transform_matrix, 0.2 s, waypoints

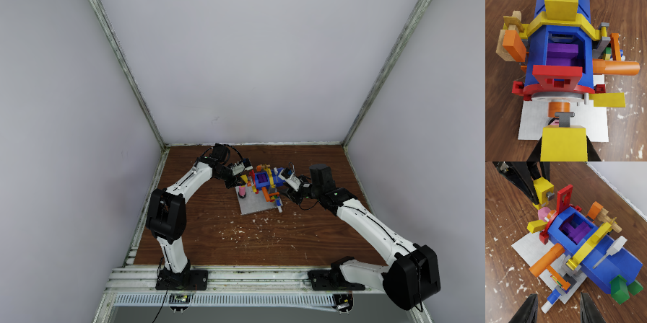R 308 -112 205, 50 62 -60, 83 -55 11, 40. L 378 65 157, 14 -66 -74, -97 -25 4, 28. Camera -130 49 910, 64 2 -77, 0 -100 -2
right matrix: 0.265 0.825 0.499 0.308 0.555 -0.553 0.621 -0.112 0.789 0.112 -0.604 0.205; gripper: 0.040
left matrix: 0.218 -0.966 0.139 0.378 -0.710 -0.255 -0.656 0.065 0.669 0.044 -0.742 0.157; gripper: 0.028

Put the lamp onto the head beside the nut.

right matrix: 0.270 0.822 0.501 0.308 0.546 -0.559 0.624 -0.112 0.793 0.105 -0.600 0.206; gripper: 0.041
left matrix: 0.173 -0.970 0.171 0.386 -0.686 -0.243 -0.685 0.060 0.706 0.001 -0.708 0.172; gripper: 0.015
